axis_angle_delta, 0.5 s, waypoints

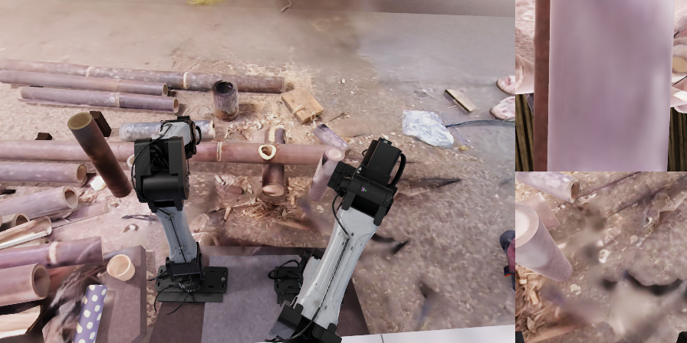R 184 -265 307, 55 -30 -78, -49 -87 -1, 94. L 297 351 167, -15 88 -45, -99 -13 9, 54. Camera -184 -1 938, 53 -1 -85, 2 -100 3

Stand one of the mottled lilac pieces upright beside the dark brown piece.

right position: 0.4 -0.1 0.2; rotation: -0.28 -0.31 0.91 1.0; gripper: 9.4
left position: 0.0 -0.1 -2.5; rotation: -0.38 -0.86 0.34 0.7; gripper: 1.3
